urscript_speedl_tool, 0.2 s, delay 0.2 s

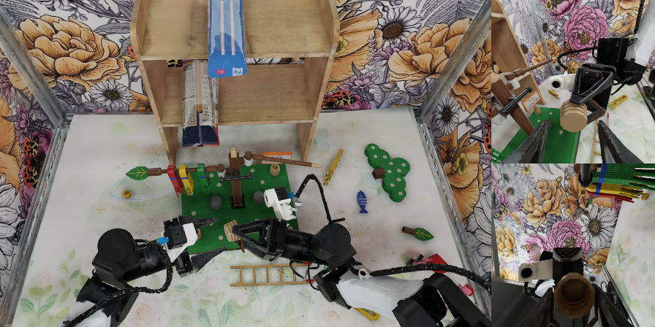R -10 702 272, -98 -11 17, -8 99 14, 47. L -54 687 261, 93 3 36, 35 17 -92, 55. Camera 926, 1 85 53, 100 -1 0

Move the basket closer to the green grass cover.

speedl(in_tool([0.000, 0.000, 0.000, 0.00, 0.00, 0.00]), a=5) # right
rq_move(141) # right
speedl(in_tool([0.001, -0.007, -0.030, 0.03, 0.00, 0.02]), a=5) # left
rq_move(101) # left
